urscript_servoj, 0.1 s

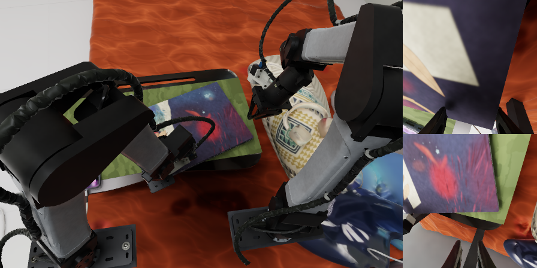R joints -14 107 61 -51 -18 -20, 287 -224 134, -4 34 -94, 8 -94 -34, 21. L joints -48 112 31 -6 -14 23, 188 65 27, 23 12 -97, -91 -32 -25, 58. Camera -23 7 706, 42 -12 -90, -14 -99 7
servoj([-0.2391, 1.8699, 1.0632, -0.8873, -0.3210, -0.3459]) # right
rq_move(199) # right
servoj([-0.8346, 1.9469, 0.5474, -0.1037, -0.2475, 0.4013]) # left
rq_move(96) # left

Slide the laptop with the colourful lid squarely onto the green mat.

servoj([-0.7495, 1.9136, 0.5424, -0.0320, -0.3431, 0.5076]) # left
rq_move(101) # left
